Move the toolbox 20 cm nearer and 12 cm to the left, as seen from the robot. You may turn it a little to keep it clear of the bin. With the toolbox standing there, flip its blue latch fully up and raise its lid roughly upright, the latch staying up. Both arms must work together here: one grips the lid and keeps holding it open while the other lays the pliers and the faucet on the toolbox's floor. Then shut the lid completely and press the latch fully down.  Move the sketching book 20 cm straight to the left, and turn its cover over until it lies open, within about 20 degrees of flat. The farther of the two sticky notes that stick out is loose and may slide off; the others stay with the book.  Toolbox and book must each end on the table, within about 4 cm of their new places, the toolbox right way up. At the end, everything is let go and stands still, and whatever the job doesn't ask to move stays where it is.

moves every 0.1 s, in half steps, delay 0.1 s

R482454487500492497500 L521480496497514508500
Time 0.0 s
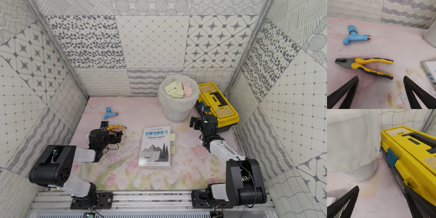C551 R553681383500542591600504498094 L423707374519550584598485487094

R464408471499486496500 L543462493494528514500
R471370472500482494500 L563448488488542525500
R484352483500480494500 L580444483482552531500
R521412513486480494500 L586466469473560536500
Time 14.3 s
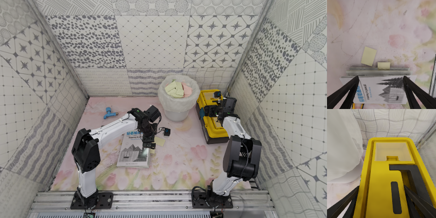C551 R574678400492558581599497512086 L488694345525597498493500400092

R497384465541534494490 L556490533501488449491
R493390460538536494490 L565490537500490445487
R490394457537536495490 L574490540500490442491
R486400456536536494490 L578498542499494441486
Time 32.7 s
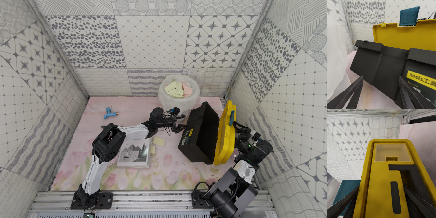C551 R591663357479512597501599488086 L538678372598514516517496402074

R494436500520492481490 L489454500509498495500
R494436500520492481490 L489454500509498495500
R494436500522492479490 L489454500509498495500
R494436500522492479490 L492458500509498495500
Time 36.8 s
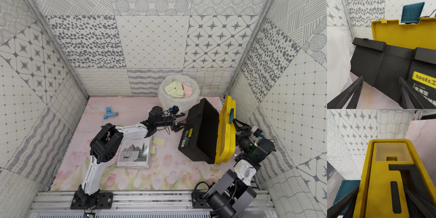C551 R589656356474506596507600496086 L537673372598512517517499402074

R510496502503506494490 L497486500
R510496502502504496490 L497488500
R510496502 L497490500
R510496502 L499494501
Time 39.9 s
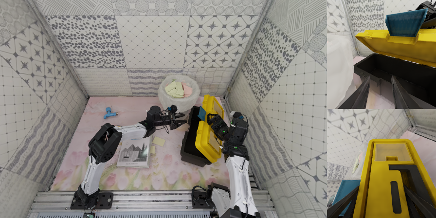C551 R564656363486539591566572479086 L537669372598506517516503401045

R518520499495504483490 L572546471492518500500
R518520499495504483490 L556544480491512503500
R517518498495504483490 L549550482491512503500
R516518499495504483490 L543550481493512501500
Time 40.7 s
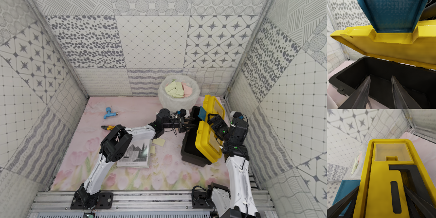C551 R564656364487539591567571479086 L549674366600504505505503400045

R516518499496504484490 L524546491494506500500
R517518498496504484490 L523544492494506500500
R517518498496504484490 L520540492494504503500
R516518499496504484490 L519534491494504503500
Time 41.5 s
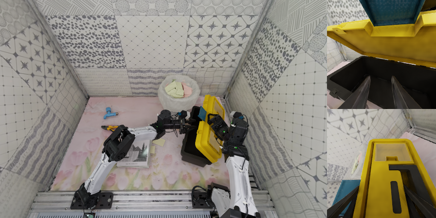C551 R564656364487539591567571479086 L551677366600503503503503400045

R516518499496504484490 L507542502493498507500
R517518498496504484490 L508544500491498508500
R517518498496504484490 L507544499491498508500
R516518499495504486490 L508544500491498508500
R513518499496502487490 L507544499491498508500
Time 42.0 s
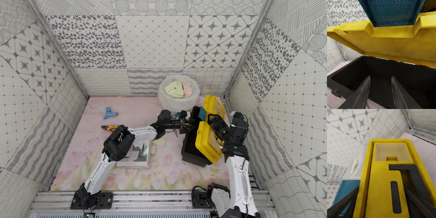C551 R565656363488539591568571478086 L551677366600503503503503400045

R511518500495502489490 L507544499491500508500
R511516500495502489490 L507544499491500508500
R510516499495502489490 L508544500491498508500
R513516499495502489490 L508544500491498508500
R513516499495502489490 L508544500491498508500
R511516500495502489490 L507544499491498508500
R510516499495502489490 L507544499491498508500
R510516499495502489490 L507542499493500507500
R511516500495502489490 L507540499493500507500
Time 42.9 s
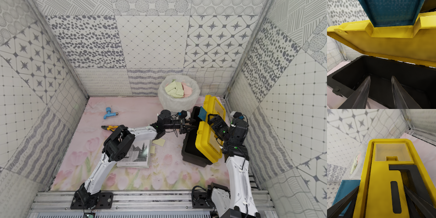C551 R565656363489540591568570478086 L551677366600503503503503400045

R511516500495502489490 L507540499493500507500
R511516500495502489490 L507540499493500507500
R511516500496502490490 L507540499493500507500
R511516500496502490490 L507540499493498507500
R510516499496502490490 L507540499493498507500
R508516500496502493490 L507540499493500507500
R508514500496502493490 L507540499493500507500
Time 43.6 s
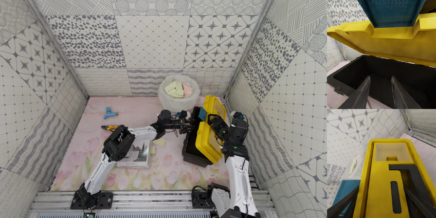C551 R565656363489540591569569478086 L551677366600503503503503400045

R508514500496502493490 L507540499493500507500
R508514500496502493490 L507540499493500507500
R508514500496502493490 L507540499493500507500
R508514500496502493490 L507540499493498507500
R508514500496502493490 L507540502493498507500
R508514500496502493490 L507540499493498507500
R508514500496502493490 L507540499493500507500
R508514500496502493490 L507540499493500507500
R500500500500500500490 L500500500500500500500
hold
hold
hold
hold
hold
L500500500
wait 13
L504528499497500503500
L508558500494500505500
L510572499493498507500
L513590499493498507500
L514602498494498505500
L513586496494500505500
L511584495493500510500
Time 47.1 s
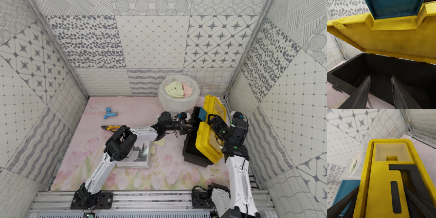C551 R565656363490540591570568478086 L551680366600501503503504400045

R510500496502500520490 L509584495490500512500
R524500491505500537490 L509582495488500514500
R532498487508500553490 L509582495487500515500
R523496484511496561490 L509580495487500515500
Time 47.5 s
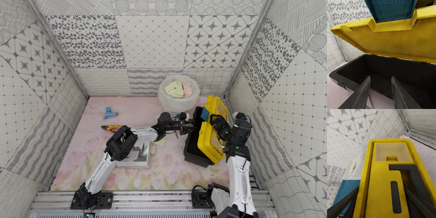C551 R570656363491539592567571477086 L551680367600499504504505400045

R508500485512490571490 L507578493487502515500
R493502484510484578490 L509578492487502515500
R491504484512482582490 L507580490485504517500
R491508484510482584490 L509580489485504517500
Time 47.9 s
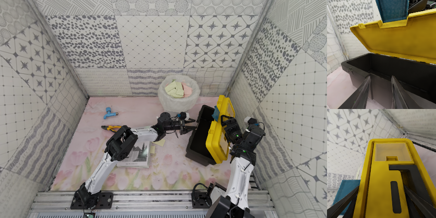C551 R580655361491532594554581478086 L551679367600498506506506400045

R489514483510480584490 L507580487484504518500
R489518483510478584490 L509580486484506518500
R486522483508478581490 L509580483484506521500
R482526484505478575490 L510580482484508521500
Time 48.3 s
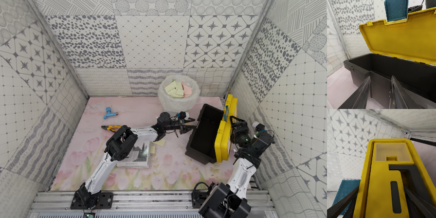C551 R589654359488518598532594487086 L551678369600497507508507401045

R478528485502478569490 L511578479482508519500
R475530485502478567490 L513576476484510518500
R475532485500478564490 L515574475484510518500
R475532485500478561490 L515572472484510518500
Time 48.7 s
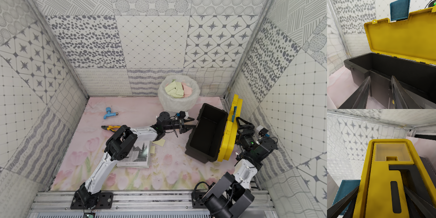C551 R594654357487508599515599494086 L550679370600498508509506401045

R466532488494476552490 L516570471484510518500
R459530489493476545490 L516568471484510518500
R449520493492478527490 L512538472484510518500
R444512493493478513490 L508508473485510517500
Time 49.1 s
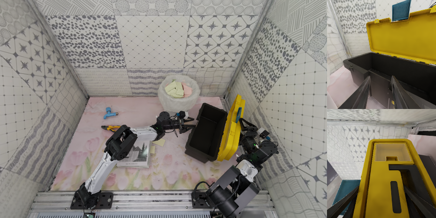C551 R597654357486502599507600499086 L550679370600498509509506401045

R442508494493478504490 L504490475485510517500
R442506494493478501490 L488466481488504514510
R451506494494480500490 L475446491494498511510
R462506495496482498490 L465432500497492508506
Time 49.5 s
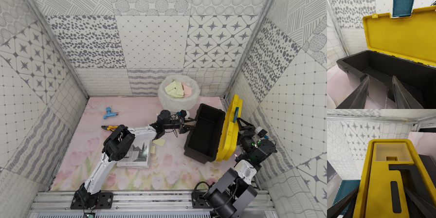C551 R593654357483503598509600498086 L549678368600506507507500400052

R466506493497484500490 L470440506500492506500
R469508493496484501490 L467470512500490506510
R469508493496484501490 L464500520497488506510
R469508493496484501490 L461518523494486508506
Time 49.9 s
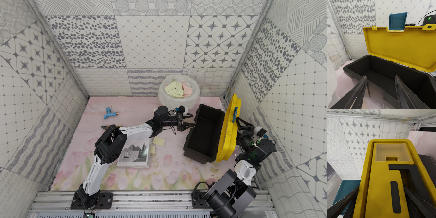C551 R593654357482504598510599498086 L546668367599506509509501400062

R469508493497484503490 L465512524497488506500
R471508492497484503490 L471496519500490503500
R471508492497484503490 L476484515503492500500
R471508492497484503490 L477482513503492500500
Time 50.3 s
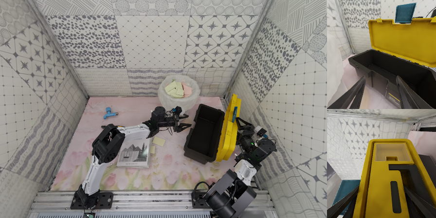C551 R592654357482504598510599497086 L541672369599511513514498401065

R471508492497484503490 L477484513503492500500
R471508492497484503490 L476486515503492500500
R471508492497484503490 L480486514503494500500
R471508492497486503490 L487486512503494500500
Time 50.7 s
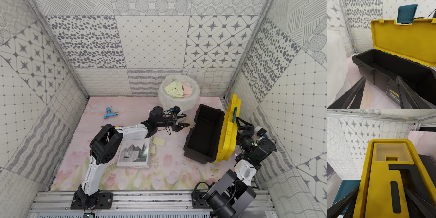C551 R592654357482504598510599497086 L538672370598511516516498401065

R472508494497486503490 L493484510
R475508494498486504490 L494486505
R479508495498488504490 L494488505
R480508497498490504490 L494488505
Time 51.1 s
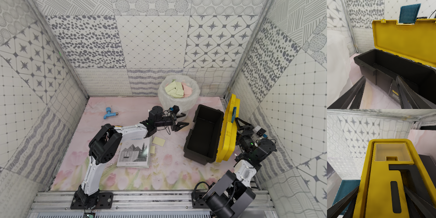C551 R591654357480505598511599497086 L538671371598511517518499402065

R480508497498490504490 L494488505
R480508497498490504490 L496488504
R480508497498490504490 L494488505
R480508497498490504490 L496488504
R480508497498490504490 L496490504
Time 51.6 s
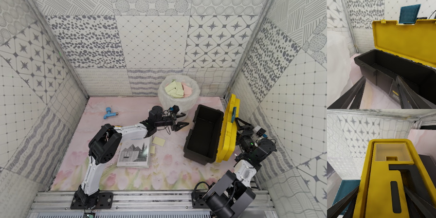C551 R591654357480505598511599497086 L538671371598511518518499402065

R483508497498490504490 L496492504
R486508497498492504490 L496492504
R492508497 L496492504
R499508499 L496492504
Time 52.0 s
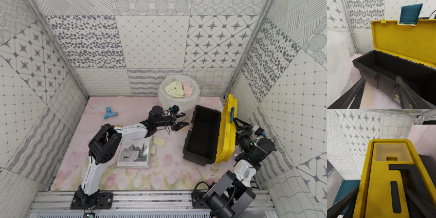C551 R589654356475505597511599498086 L538671371598511518518499402065

R501508499 L496492504
R503508500 L496494504
R503508500 L497496503
R503508500
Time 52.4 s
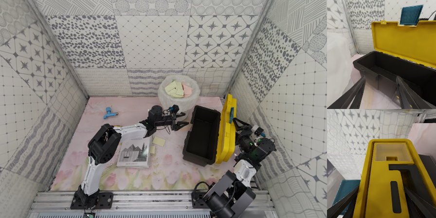C551 R588654356474505597511599498086 L537670371598511518518500402065

R504508499
R503508500
R503508500
R503508500
R503508500
R501504499499502501490 L452496490508490512500
R500500500500500500490 L404492480516478526500
L362502479521472540500
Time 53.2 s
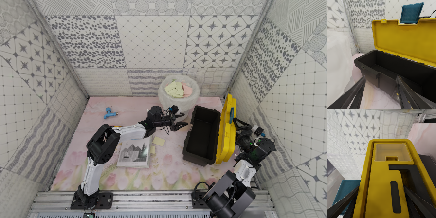C551 R588654356474505597511599498086 L533671370597515521521501402065

L349506491527470549500
L346536505524474557500
L343572511514478567500
L341586518506484571500
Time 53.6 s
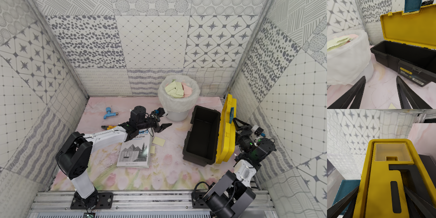C551 R588654356474505597511599498086 L509668369587530538534520408065

L341582518502490572500
L342574517498496571500
L343568514494502569500
L345584514481510567500
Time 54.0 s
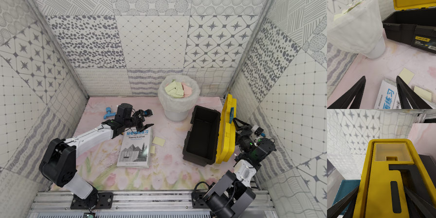C551 R588654356474505597511599498086 L481678374569555547533534412065

L345596514471516566500
L348598508466522560500
L349604500459526558500
L350594490456530550500
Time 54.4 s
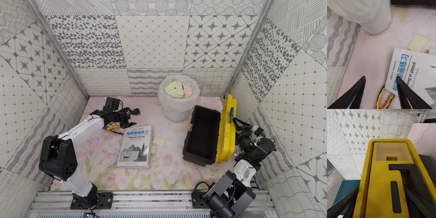C551 R588654356474505597511599498086 L454687380549576542522536409065

L350578490456534544500
L350570487454538535500
L350570484450542531500
L355570477447544522500
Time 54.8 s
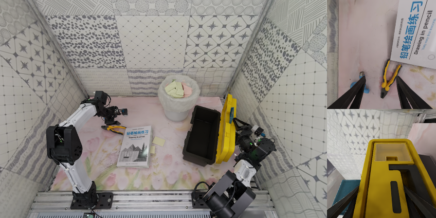C551 R588654356474505597511599498086 L427694385533591525505525403065

L362568470446544515500
L384562461449542507500
L402554455452538501500
L451542448459528497500
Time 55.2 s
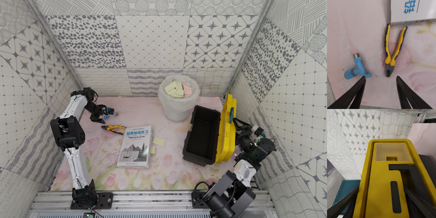C551 R588654356474505597511599498086 L401701389525597507488510401065

L489530447466520493500
L514524451472512494500
L521522464476508492500
L520518481485506495500
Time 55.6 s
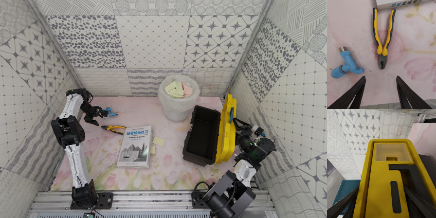C551 R588654356474505597511599498086 L394702386524597497480502402065

L521512491490504495500
L521514491490504495500
L521516491490502495500
L519516491490502495500
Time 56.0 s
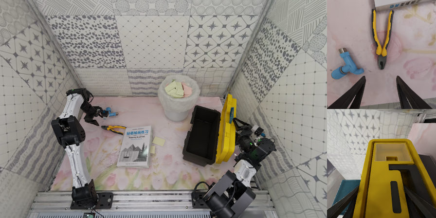C551 R588654356474505597511599498086 L394702385524597496479502402065

L517516489490502495500
L517516486489502494500
L517516486489502494500
L517516486489502494500
L517516486489500494500
L517516486487500495500
L517516486487500495500
L519516485487500495500
L519514485489500494500
L519514485489502494500
L526536487490506495500
L533558488493510498500
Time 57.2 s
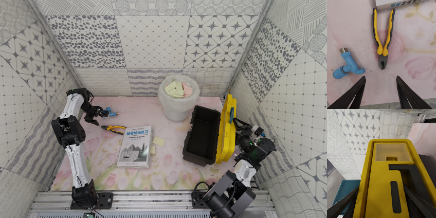C551 R588654356474505597511599498086 L394702386523597497478502402065

L534574487493512498500
L530572494496510498500
L520558501499506499500
L514554500
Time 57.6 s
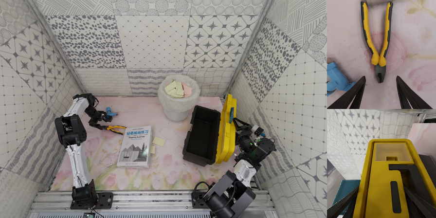C551 R588654356474505597511599498086 L398714384523597493474499403065

L516558493494502497500
L517564489490502495500
L517550489490502495500
L517540486487502495500
